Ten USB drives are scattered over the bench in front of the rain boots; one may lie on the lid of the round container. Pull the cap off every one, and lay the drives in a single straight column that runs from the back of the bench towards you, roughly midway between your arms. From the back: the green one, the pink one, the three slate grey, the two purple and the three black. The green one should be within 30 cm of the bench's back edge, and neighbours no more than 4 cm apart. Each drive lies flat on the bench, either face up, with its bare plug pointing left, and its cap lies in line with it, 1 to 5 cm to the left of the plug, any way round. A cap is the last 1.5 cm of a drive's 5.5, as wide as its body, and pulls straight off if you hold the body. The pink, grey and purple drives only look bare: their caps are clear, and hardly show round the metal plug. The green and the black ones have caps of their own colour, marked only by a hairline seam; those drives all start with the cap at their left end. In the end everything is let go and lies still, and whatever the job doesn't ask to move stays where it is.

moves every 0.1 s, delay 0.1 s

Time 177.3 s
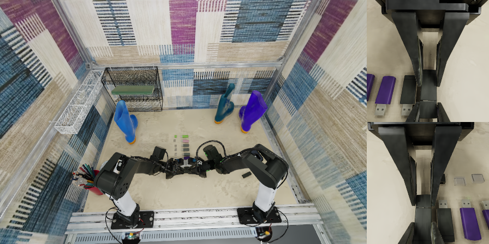C550 R503720341417556499499501600018 L496719341583556503504500400018

R501501499 L482500493
R501504498 L479503492
R501504497 L480504492
R501503497 L485503491
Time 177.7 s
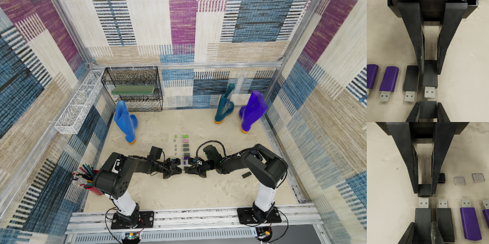C550 R503720341417556499499501600018 L492720342583556504505500400018

R501502497 L488503490498503498490
R501502496 L490503488498503498490
R501504496 L490504489497503498490
R501504495 L491505488496502499490
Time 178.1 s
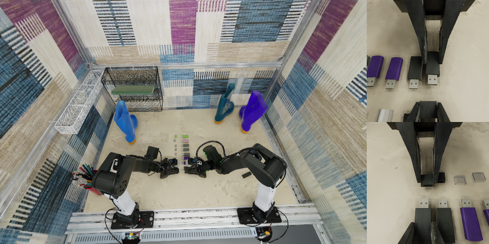C550 R503721341417556499499501600018 L488720342583556505505502400018

R502505494 L491506488496502499490
R502505494 L492505488496502499490
R502504494 L494504488496502498490
R502504494 L496504488495502498490
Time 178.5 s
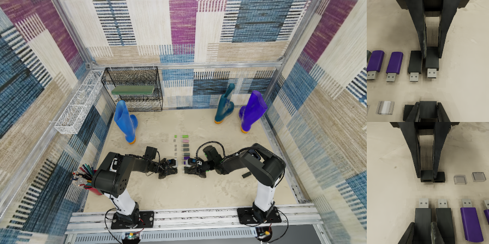C550 R503722341417556499499500600018 L486721342583556505504503400018

R502502494 L497503488495501499490
R502502494 L497503488495501499490
R502503494 L497503489495501499490
R502503493 L497503489495501499490
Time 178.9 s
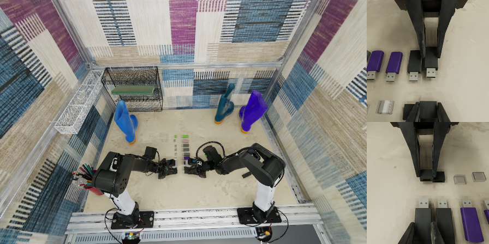C550 R503722342417556499499500600018 L486721342583555505503504400018

R502503493 L497503489494501499490
R503503493 L497503489494501499490
R503503494 L497503489494500499490
R503502494 L497503490495500499490
